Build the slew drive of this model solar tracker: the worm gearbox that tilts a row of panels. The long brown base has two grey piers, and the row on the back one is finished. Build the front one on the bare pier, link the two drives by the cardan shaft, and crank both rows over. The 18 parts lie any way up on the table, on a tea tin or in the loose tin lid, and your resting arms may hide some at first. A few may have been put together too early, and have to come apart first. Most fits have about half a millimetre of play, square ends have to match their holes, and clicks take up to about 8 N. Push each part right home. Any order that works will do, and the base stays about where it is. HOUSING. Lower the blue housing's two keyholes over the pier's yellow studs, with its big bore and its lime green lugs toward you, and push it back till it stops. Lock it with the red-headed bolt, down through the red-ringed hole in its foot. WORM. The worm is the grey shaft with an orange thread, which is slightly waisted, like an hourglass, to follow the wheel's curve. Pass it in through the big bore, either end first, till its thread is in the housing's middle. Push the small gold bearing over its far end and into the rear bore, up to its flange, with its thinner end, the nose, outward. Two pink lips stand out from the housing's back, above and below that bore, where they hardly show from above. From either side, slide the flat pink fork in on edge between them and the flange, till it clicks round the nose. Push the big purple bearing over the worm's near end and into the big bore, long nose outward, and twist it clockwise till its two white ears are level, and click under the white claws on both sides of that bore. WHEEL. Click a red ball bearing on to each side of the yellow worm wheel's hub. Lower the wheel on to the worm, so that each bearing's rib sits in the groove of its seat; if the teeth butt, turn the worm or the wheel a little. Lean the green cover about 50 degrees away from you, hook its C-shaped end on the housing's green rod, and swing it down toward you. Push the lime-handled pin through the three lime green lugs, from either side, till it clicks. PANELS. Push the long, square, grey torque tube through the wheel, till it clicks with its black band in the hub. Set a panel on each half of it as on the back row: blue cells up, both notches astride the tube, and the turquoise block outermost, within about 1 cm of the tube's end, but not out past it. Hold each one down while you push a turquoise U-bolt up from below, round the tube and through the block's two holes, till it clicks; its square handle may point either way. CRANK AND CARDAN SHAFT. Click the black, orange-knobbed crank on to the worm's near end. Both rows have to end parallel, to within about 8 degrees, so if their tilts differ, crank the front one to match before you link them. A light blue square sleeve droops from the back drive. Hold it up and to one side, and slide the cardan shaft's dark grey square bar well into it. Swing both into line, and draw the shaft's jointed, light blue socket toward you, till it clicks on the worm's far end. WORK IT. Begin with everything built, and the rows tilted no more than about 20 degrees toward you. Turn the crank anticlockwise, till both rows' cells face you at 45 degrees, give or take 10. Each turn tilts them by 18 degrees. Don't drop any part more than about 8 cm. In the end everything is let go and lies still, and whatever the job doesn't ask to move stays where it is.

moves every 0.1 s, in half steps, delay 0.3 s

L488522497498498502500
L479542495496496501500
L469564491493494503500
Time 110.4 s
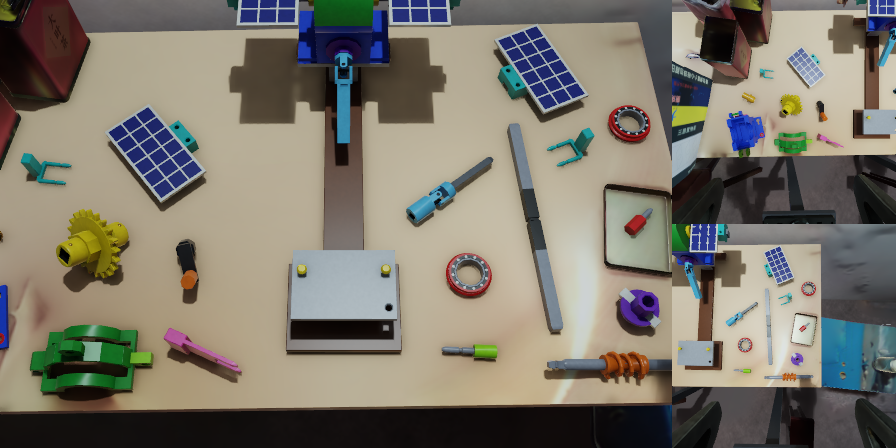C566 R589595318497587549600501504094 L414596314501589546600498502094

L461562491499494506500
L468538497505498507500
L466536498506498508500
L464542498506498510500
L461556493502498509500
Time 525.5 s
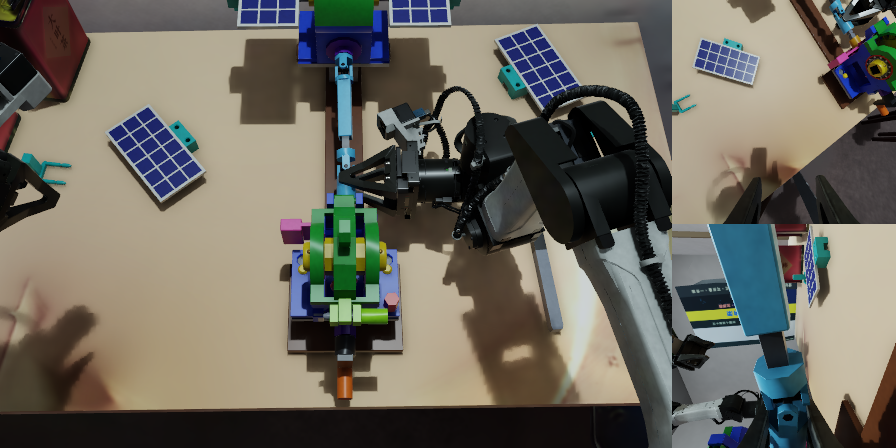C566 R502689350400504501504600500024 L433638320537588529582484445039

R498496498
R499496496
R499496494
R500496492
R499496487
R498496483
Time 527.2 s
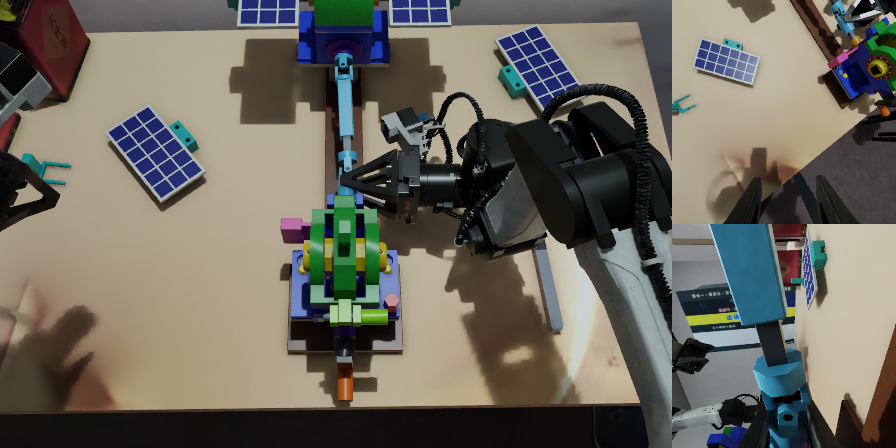C566 R502689349400505504505600499024 L433638320537588529582484445039

R496498491500494502490
R502500498
R504500511
R504500511
R504500511
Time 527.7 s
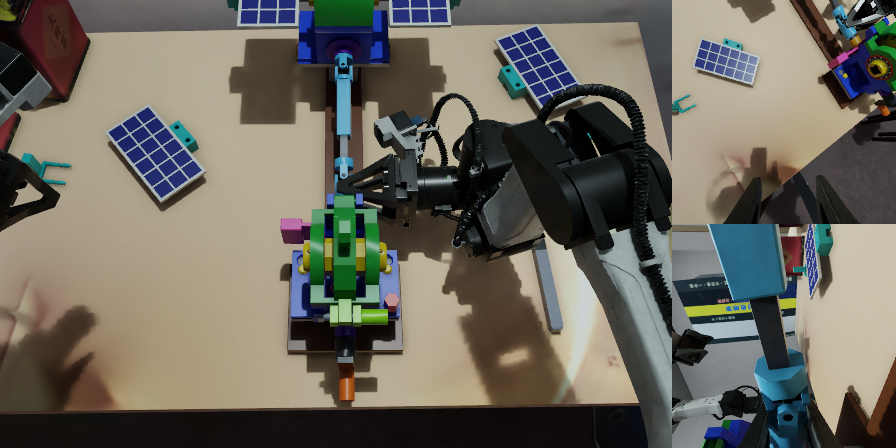C566 R501689346400504498504600499024 L433638320537588529582484445039

R503502503
R501504494500502500490
R501508480498496500490
R498512465498492500490
R495514452496484501490
R493516441492478500490
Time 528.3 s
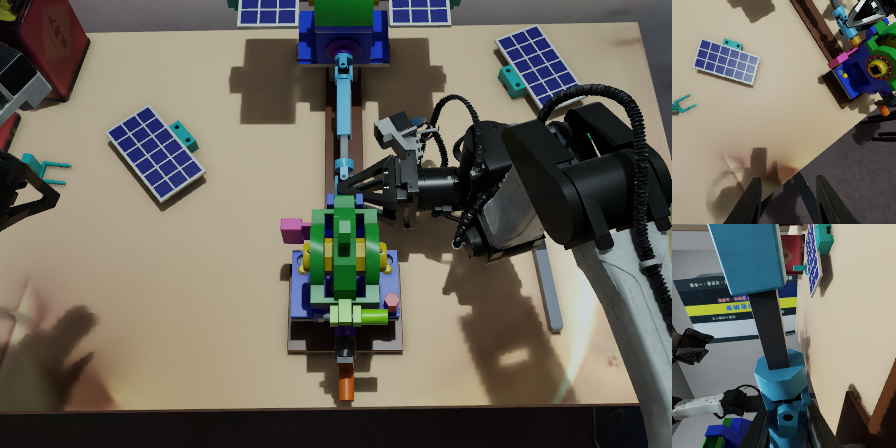C566 R501689345400504498504600499024 L433638320537588529582484445039

R492518443492478500490
R494518443492478498490
R494518443492478498490
R494518443492478498490
R495514460494484499490
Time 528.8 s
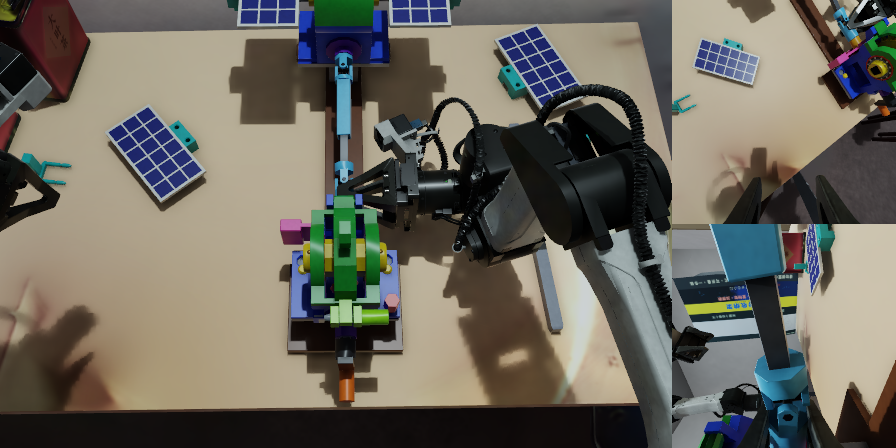C566 R501689344400504498504600499024 L433638320537588529582484445039

R496510470496490499490
R499510477496494499490
R500508482496496499490
R499508487
R502506492498500500490
R502504498
R503504505500504500490
R502502509
R503502507
R503502507
R503502507
R503502507
R503502507
R503502507
R503502507
R503502507
R503502507
R503502507
R501502506
R501502504
R501502504
R501502504
R499502504
R499502504
hold
R500500500500500498515
R499500496500498498515
R499500496498498498514
hold
R511500498
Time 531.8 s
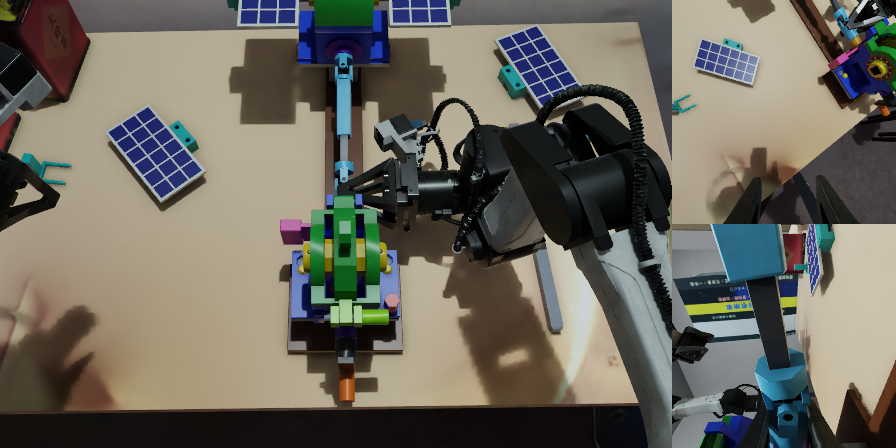C566 R501689345400504498504600499030 L433638320537588529582484445039

R521500499
R531500497
R542500497
R553496500497500497500
R559492501499500496500
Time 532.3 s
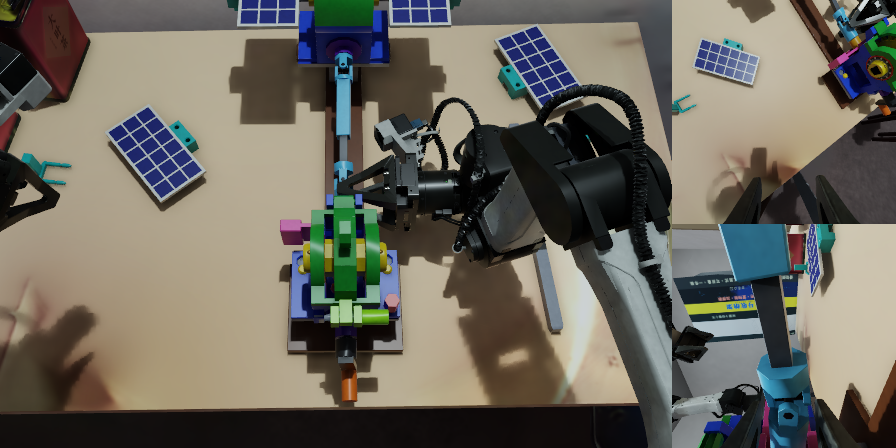C566 R502689345400504499504600500038 L433638320537588529582484445039

R555486512500506490500
R550474526504512484500
R548468533509518477500
R549472536511522470500
R557492521507524459500
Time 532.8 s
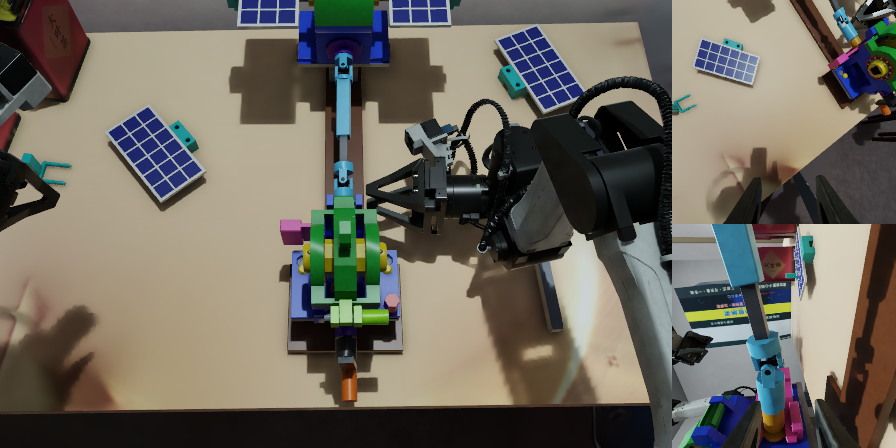C566 R512692346400507504507600498038 L433638320537588529582484445039

R562508508505522452500
R565518484502516447500
R567522466500510445500
R572522447497504442500
R572520434495500441500
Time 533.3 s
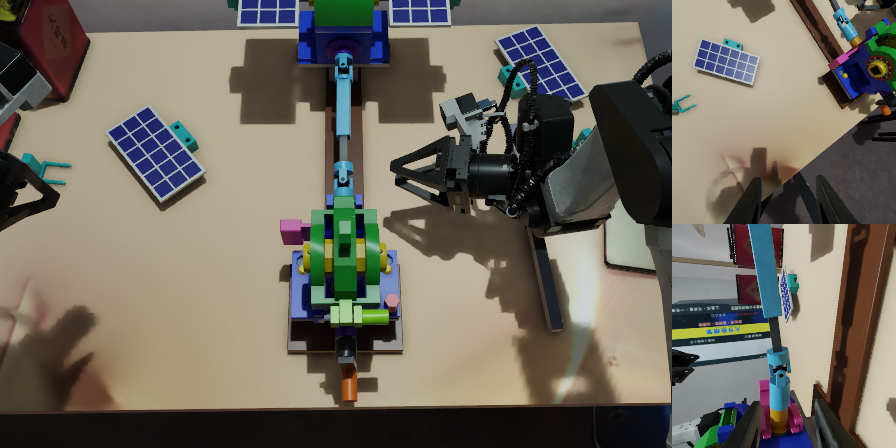C566 R520687352405524518525597504038 L433638320537588529582484445039

R575518425495494441500
R575516414493490441500
R577514405491486441500
R576512398489484442500
R579508397489484442500
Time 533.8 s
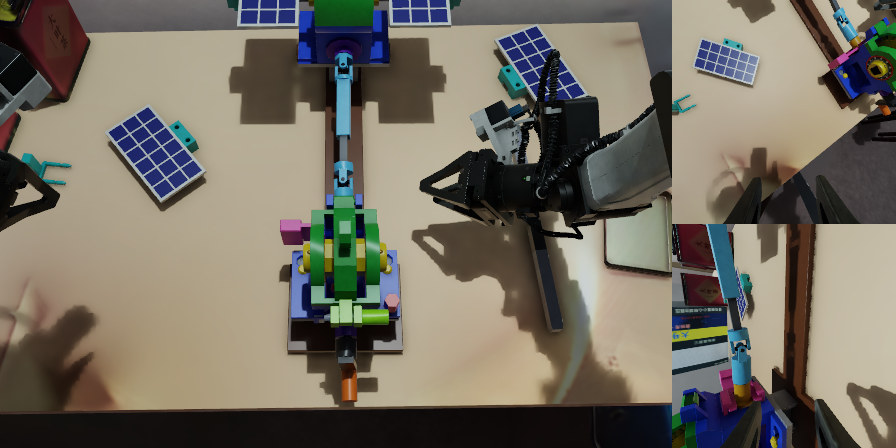C566 R532690346418553522555583504038 L433638320537588529582484445039

R581508395488484444500
R583506398489486442500
R584506402489488442500
R585504413490492442500
R586502419493494441500
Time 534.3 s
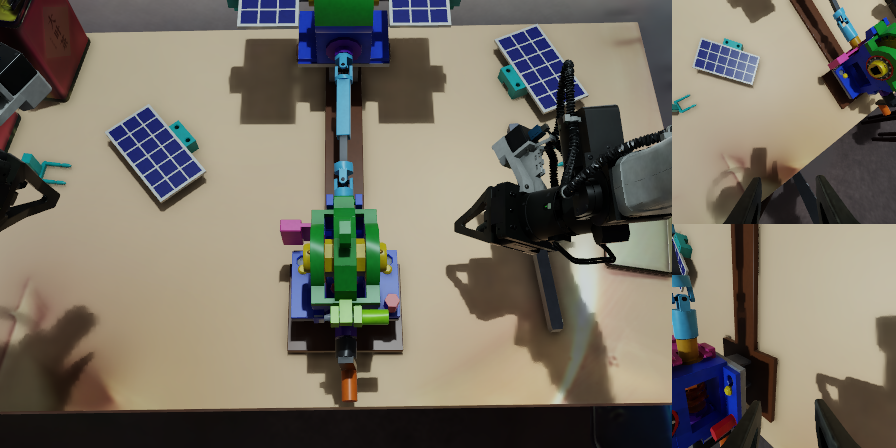C566 R544692333439577517579560508038 L433638320537588529582484445039

R589502424495498441500
R588500428495498441500
R567500441494498456500
R561502448495498460500
R557504447494498464500
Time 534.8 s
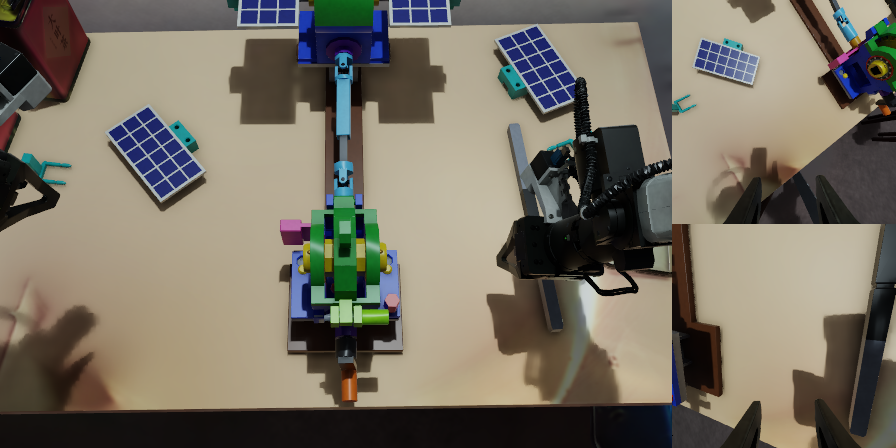C566 R558693323467593518594531510038 L433638320537588529582484445039

R553502446493498466500
R540498458496498472500
R532500468497498477500
R527504471498496481500
R525506473498496483500
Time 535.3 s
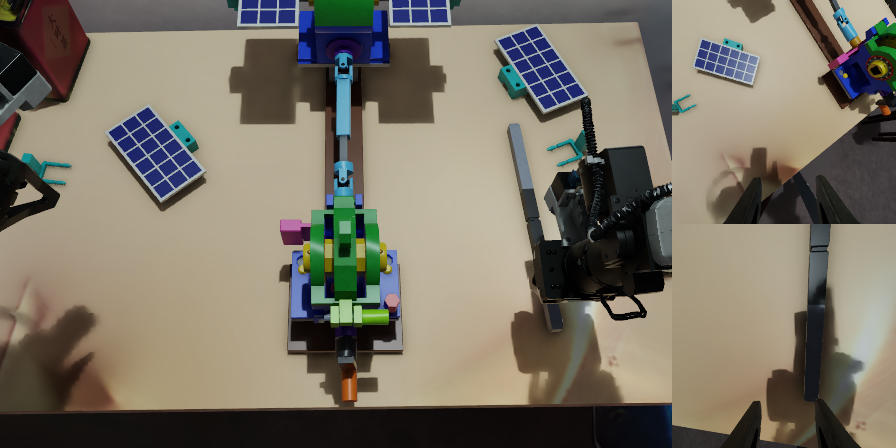C566 R568695317488598518599511508038 L433638320537588529582484445039

R523510472497496485500
R521512472495496485500
R522516468493496486500
R520518466491496486500
R517518461491496488500
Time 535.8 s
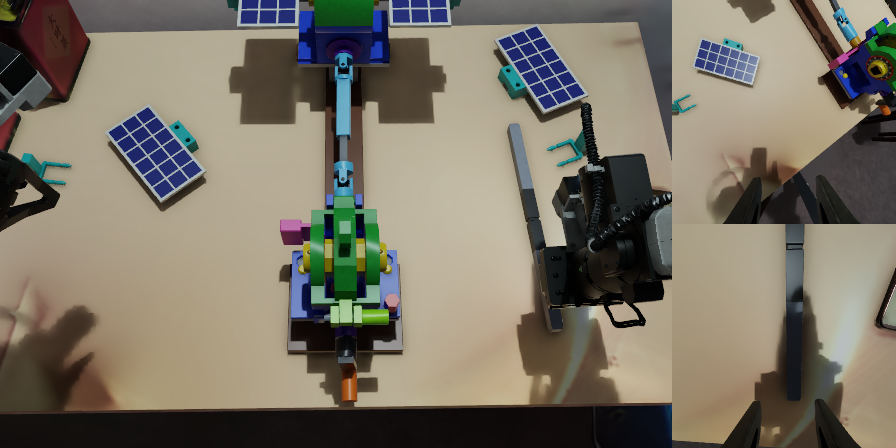C566 R571695317495598521600503508038 L433638320537588529582484445039

R515514462490496490500
R510510463490496491500
R508508465489496493500
R508508463487496493500
R508508463487496493500
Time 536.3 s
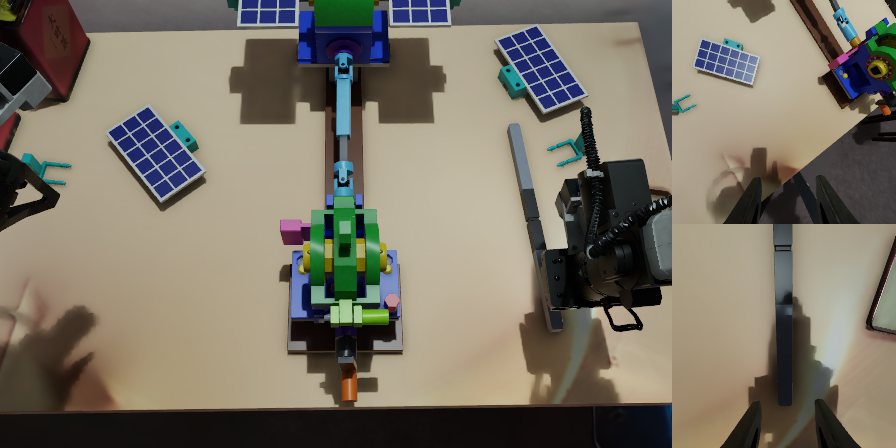C566 R573697317499597523600499508038 L433638320537588529582484445039

R508508465489496495500
R505506470491498496500
R502502480492498498500
R502500490
hold
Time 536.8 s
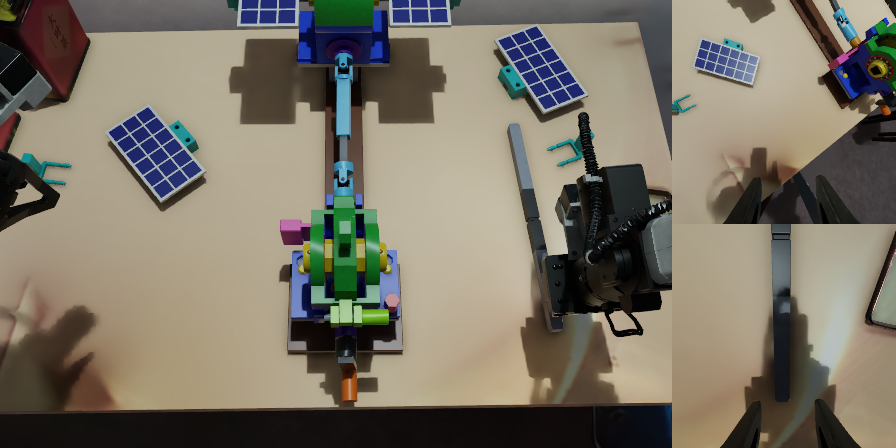C566 R574698315501598521600497509038 L433638320537588529582484445039

hold
R501496504
R501496506
R499496506
R498496508
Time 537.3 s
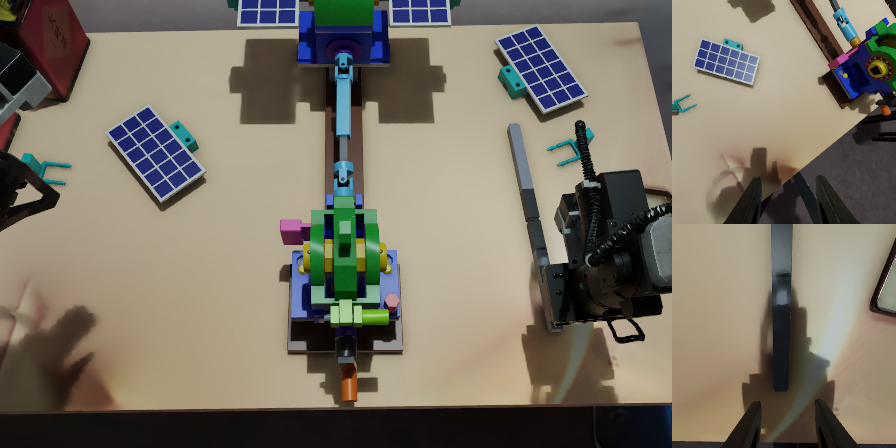C566 R574698312502598518599497510038 L433638320537588529582484445039

R498496508
R498496508
R498496508
R496504509502502500506
R495512511502502498506
R495520511
R496530507500504498500
R496534507
R497532514502506498500
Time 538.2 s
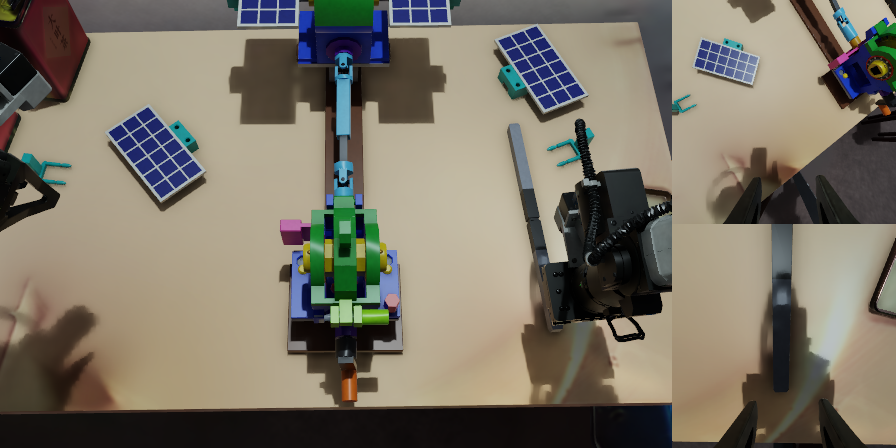C566 R574698313502598518599497510043 L433638320537588529582484445039

R498530518505506497500
R498530520507506497500
R498530516506504499500
R499530514504504499500
R501528515504504499500
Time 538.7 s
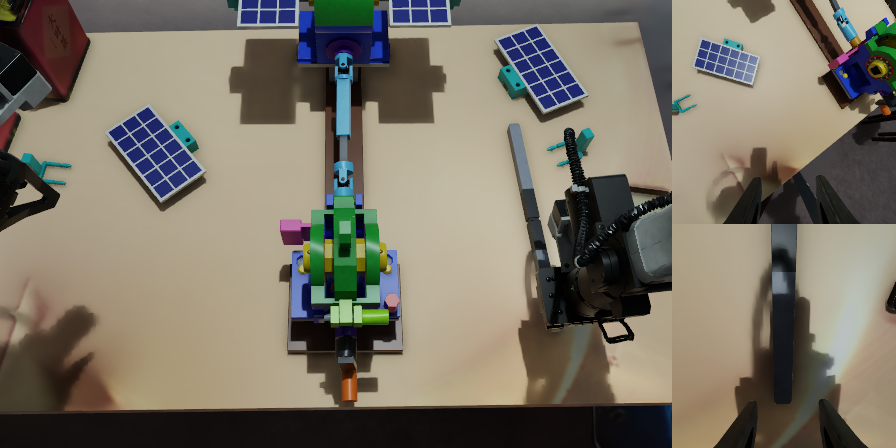C566 R573703313503599515599496510043 L433638320537588529582484445039

R500526516506504499500
R501522513506504499500
R502522511
R502524511
R502526511
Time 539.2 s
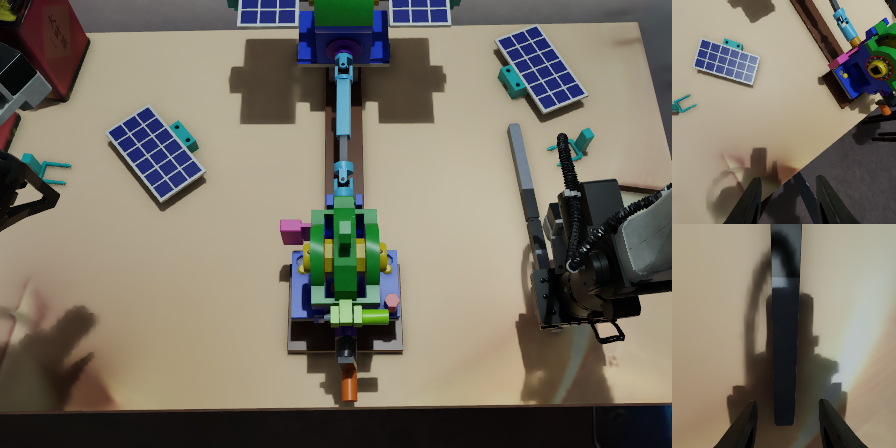C566 R573707314503599516599496510043 L433638320537588529582484445039

R502520509
R502514509
R503510507
R503510505
R503512505
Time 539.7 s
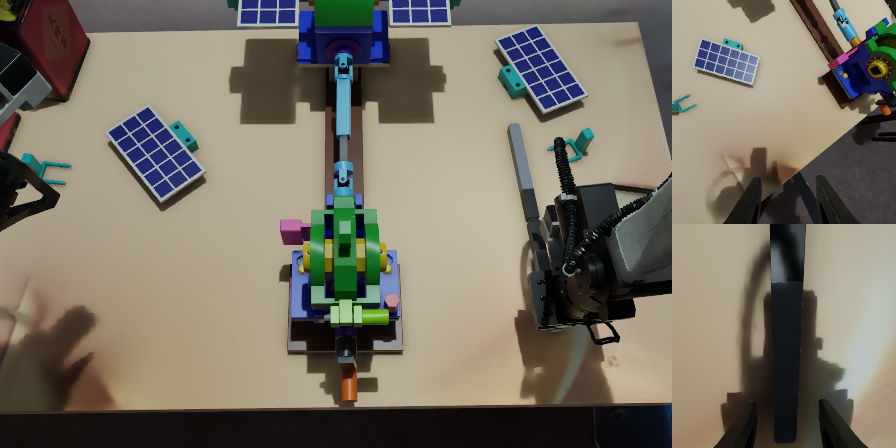C566 R573710315503599516599496510043 L433638320537588529582484445040

R503512503
R502510502
R502504502
hold
hold
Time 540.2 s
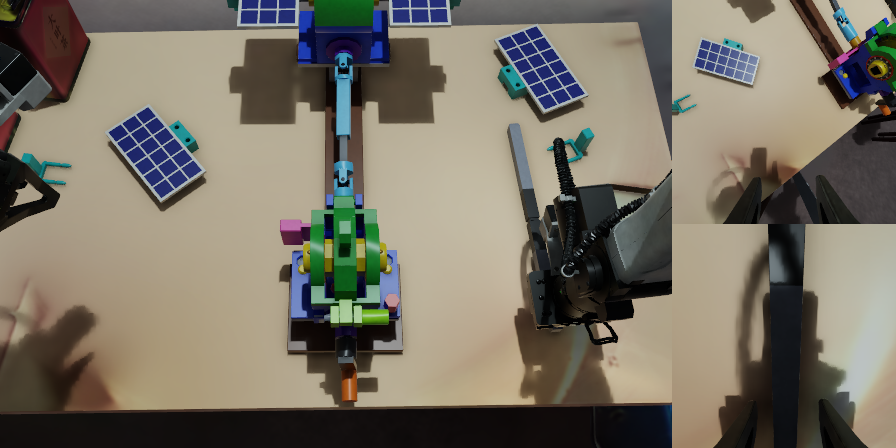C566 R573711315503598517599495509043 L433638320537588529582484445040

hold
R500502498498500500460
R500500498498500500460
R500500498498500500479
R500500498498500500485
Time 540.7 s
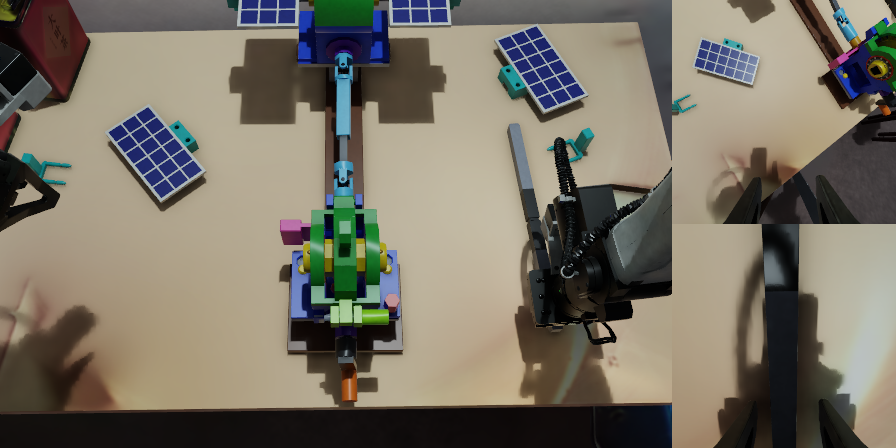C566 R573711316503598518600495508032 L433638320537588529582484445040

R500500498498500500485
R500500498498500500485
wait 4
R500490498
R500480498
R500464498
R500446500
R503430503500492500490
R507422506500484500490
R512432501496470501490
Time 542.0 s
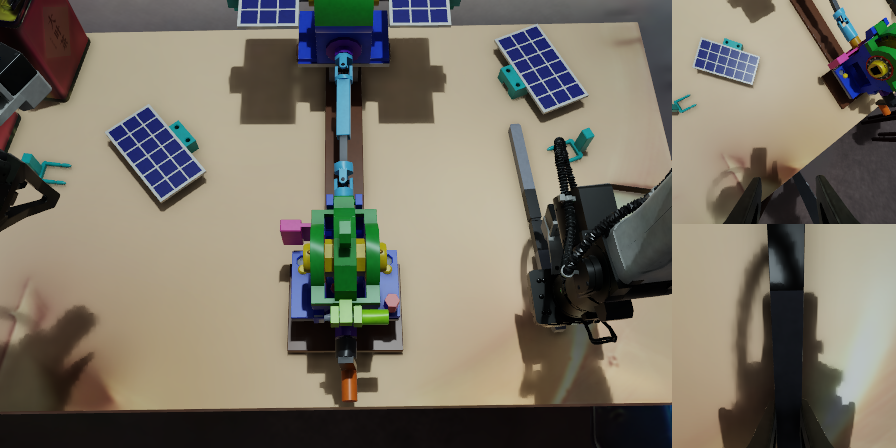C566 R573710315504598517600495508016 L433638320537588529582484445040

R517444496492460500490
R521454497491450502490
R516454500493442505490
R513452505496438507490
R510452509498434510490
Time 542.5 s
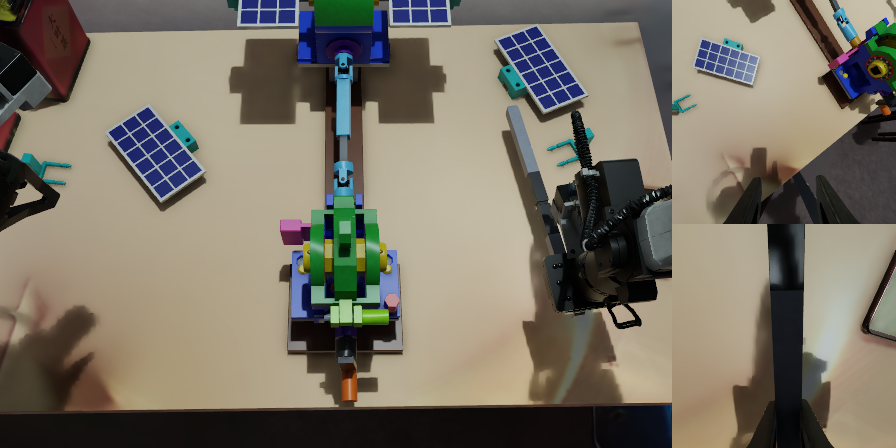C566 R576700317504598517598493518016 L433638320537588529582484445040

R508452510500434510490
R506452508499432512490
R506452508501432513490
R506450508501432513490
R506450508501432513490
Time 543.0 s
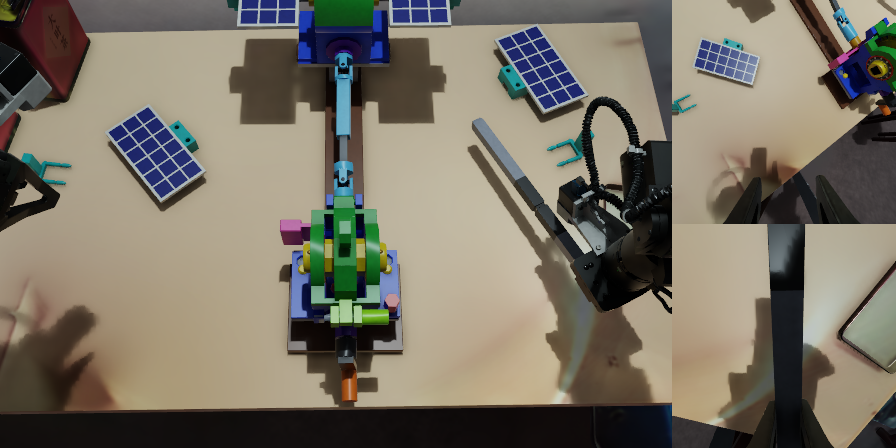C566 R583695317501599513588493548016 L433638320537588529582484445040

R505450505501432513490
R505448503501432513490
R504448501501432515490
R504446501501432515490
R502446500500434516490
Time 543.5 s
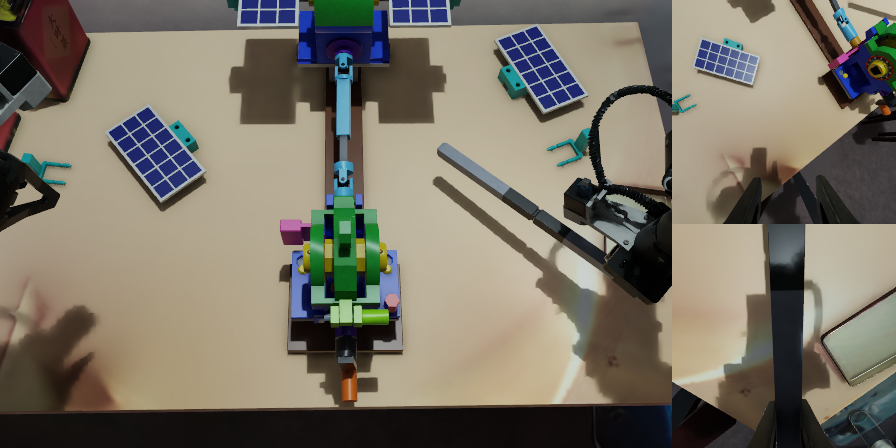C566 R588690319496599510566495575016 L433638320537588529582484445040

R499446496498434516490
R497446493498434518490
R489450487498438518490
R483452484498442520490
R469460481498454520490
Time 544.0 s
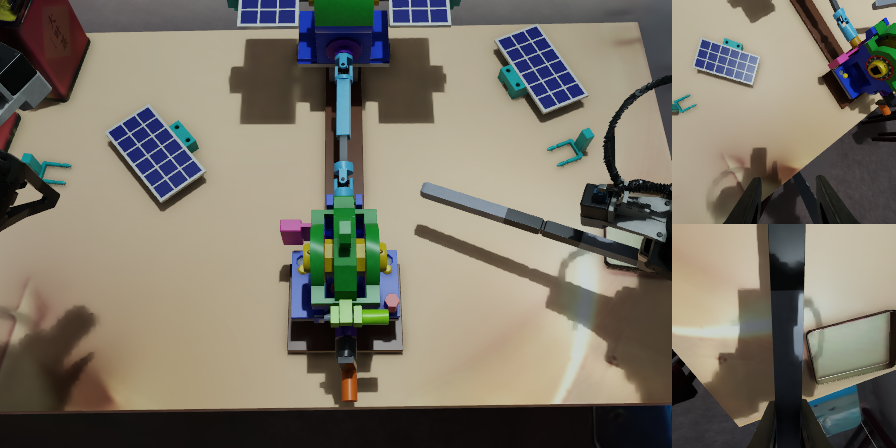C566 R594684321493600507535496594016 L433638320537588529582484445040

R463462481498464518490
R460464485500472518490
R458464488500476518490
R459462493502480517490
R462464496502486517490
